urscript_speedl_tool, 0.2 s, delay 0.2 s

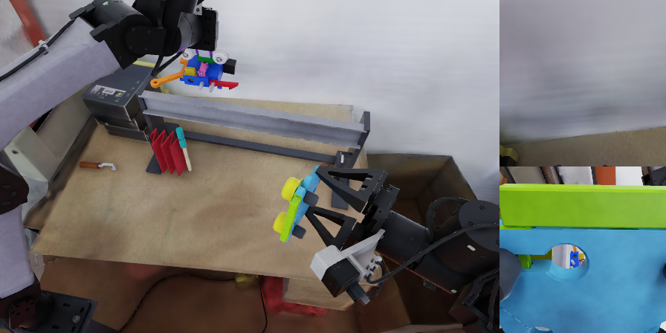R 98 379 222, -81 3 58, 7 -98 16, 81. L -93 326 577, 16 41 90, 98 3 -19, 24. Camera 673, 0 81 58, 100 0 0

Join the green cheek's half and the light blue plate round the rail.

speedl(in_tool([0.000, 0.000, 0.000, 0.00, 0.00, 0.00]), a=5) # right
rq_move(71) # right
speedl(in_tool([-0.093, 0.001, 0.036, 0.01, -0.10, 0.03]), a=5) # left
rq_move(226) # left
